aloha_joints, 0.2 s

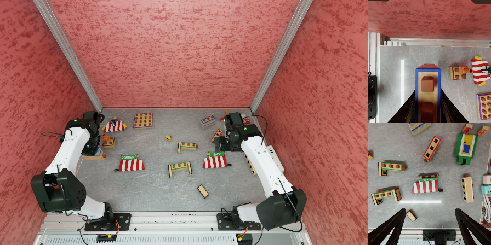R joints 11 79 78 -71 4 11, 287 -256 199, 32 0 -95, 0 -100 0, 93. L joints 8 88 80 -75 -26 -81, 275 418 181, 5 45 -89, 100 0 6, 31. Camera -122 -36 893, 63 -1 -77, -1 -100 1
[0.137, 1.535, 1.397, -1.311, -0.452, -1.416, 0.34, 0.198, 1.372, 1.366, -1.239, 0.065, 0.191, 1.00]

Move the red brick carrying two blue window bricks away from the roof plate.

[0.184, 1.454, 1.275, -1.268, -0.472, -1.456, 0.19, 0.198, 1.372, 1.366, -1.239, 0.065, 0.191, 1.00]
